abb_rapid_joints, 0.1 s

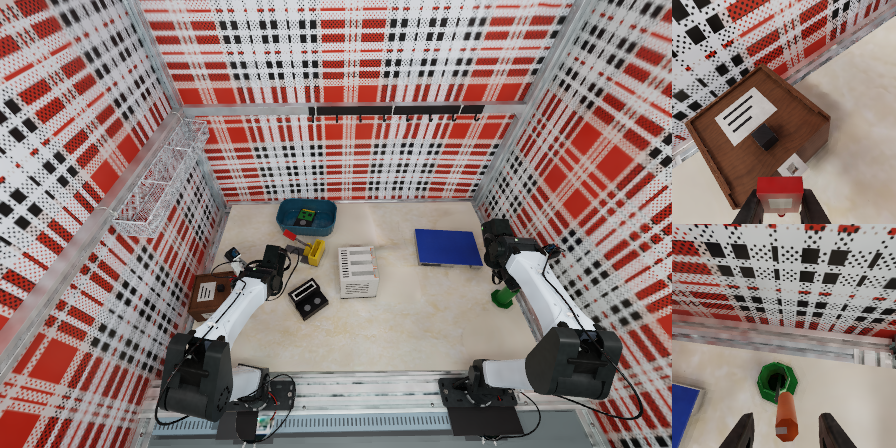R joints -6 77 66 -64 45 70, 252 -446 201, 13 -72 -68, -99 -16 -1, 38. L joints -11 74 47 -43 -53 -51, 274 385 150, 35 75 -56, 82 -54 -21, 21. Camera -138 87 896, 65 -1 -76, -1 -100 0
T_ROB_R: MoveAbsJ [-5.7,77.2,66.2,-63.8,44.5,69.7], vmax, fine, tool0;
T_ROB_R: g_MoveTo 38.3;
T_ROB_L: MoveAbsJ [-11.1,73.6,46.9,-42.8,-52.9,-51.4], vmax, fine, tool0;
T_ROB_L: g_MoveTo 21.1;

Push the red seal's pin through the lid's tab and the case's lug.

T_ROB_R: g_MoveTo 38.8;
T_ROB_L: MoveAbsJ [-10.5,74.4,40.0,-22.1,-64.8,-55.4], vmax, fine, tool0;
T_ROB_L: g_MoveTo 0.0;
